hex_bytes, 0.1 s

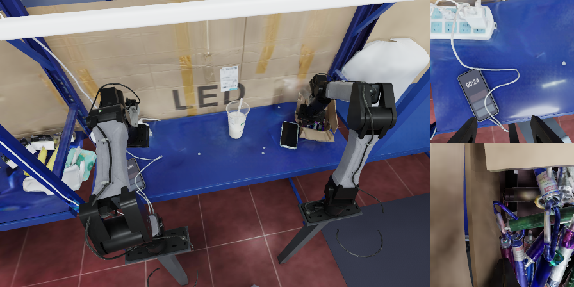R 397 777 725, -6 97 23, 95 13 -29, 0. L -261 603 485, -3 89 46, 100 1 5, 58. Camera 815, 0 79 62, 100 1 0

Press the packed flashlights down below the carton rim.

8107FA7AE8017EA7FFFFF8008008008008008005AE
